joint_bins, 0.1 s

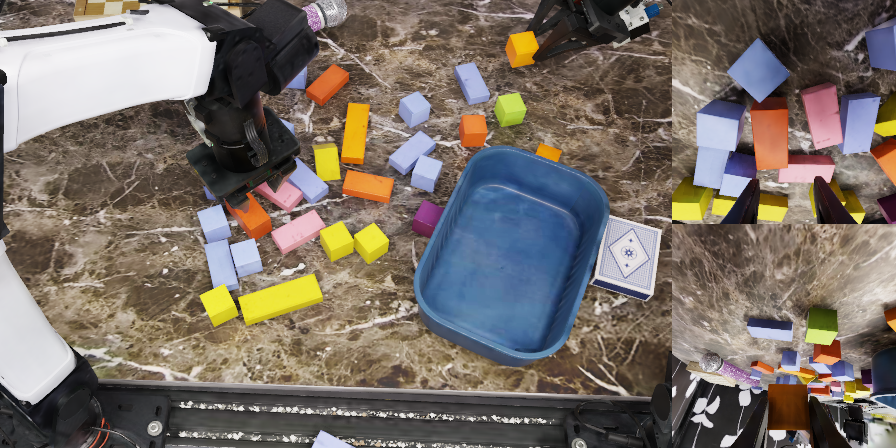R joints 2 137 128 -82 -34 73, 461 -200 110, -2 56 -83, -96 -25 -15, 29. L joints -34 96 67 -57 -1 -74, 252 132 71, 5 -3 -100, 63 -77 5, 37. Camera -147 20 702, 50 3 -87, 5 -100 0

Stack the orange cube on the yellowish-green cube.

128 126 125 130 128 128 47 128 128 128 128 128 128 98
